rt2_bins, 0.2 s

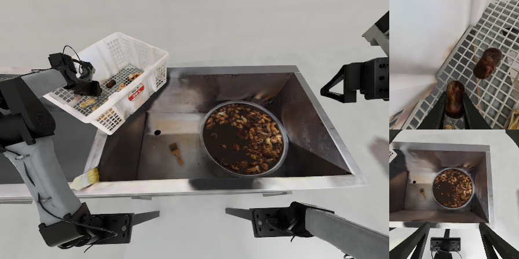R 271 -347 330, 50 -2 -87, 1 -100 3, 90. L 581 469 10, 53 7 -84, 0 -100 -9, 27. Camera 59 -2 564, 47 -3 -88, -3 -100 1

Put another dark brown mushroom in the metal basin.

0 128 128 128 128 128 128 7 129 128 128 128 127 129 184
